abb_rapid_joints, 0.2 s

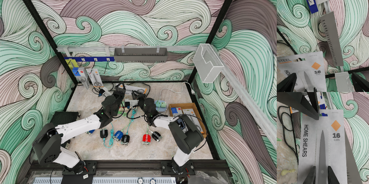R joints 33 99 48 53 -2 -76, 419 -26 242, 82 57 4, 11 -23 97, 20. L joints -45 89 57 31 -37 -72, 402 55 305, 99 -13 -2, -2 -32 95, 95. Camera -108 -69 883, 64 1 -77, 0 -100 -1
T_ROB_R: MoveAbsJ [32.5,98.8,47.8,53.4,-1.7,-75.5], vmax, fine, tool0;
T_ROB_R: g_MoveTo 19.7;
T_ROB_L: MoveAbsJ [-44.6,88.6,56.6,31.2,-36.5,-71.7], vmax, fine, tool0;
T_ROB_L: g_MoveTo 95.2;

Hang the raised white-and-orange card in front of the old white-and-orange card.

T_ROB_R: MoveAbsJ [33.0,98.8,49.7,57.7,-1.6,-76.1], vmax, fine, tool0;
T_ROB_R: g_MoveTo 14.0;
T_ROB_L: g_MoveTo 96.0;
